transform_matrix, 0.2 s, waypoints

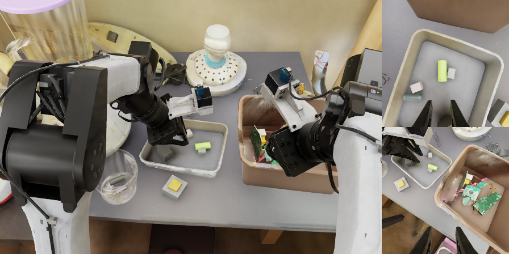R 272 -177 189, 49 26 -83, 46 -89 -1, 31. L 397 -13 55, 7 -51 -86, -99 -14 0, 24. Camera -57 -20 665, 62 -2 -78, -3 -100 0
right matrix: 0.742 0.455 0.492 0.272 0.373 -0.890 0.261 -0.177 0.557 -0.010 -0.830 0.189; gripper: 0.031
left matrix: 0.121 -0.990 0.069 0.397 -0.847 -0.139 -0.513 -0.013 0.518 0.004 -0.855 0.055; gripper: 0.024

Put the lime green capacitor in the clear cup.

right matrix: 0.743 0.453 0.492 0.272 0.373 -0.891 0.259 -0.176 0.556 -0.009 -0.831 0.190; gripper: 0.032
left matrix: 0.124 -0.991 0.045 0.398 -0.861 -0.130 -0.492 -0.015 0.494 0.022 -0.869 0.047
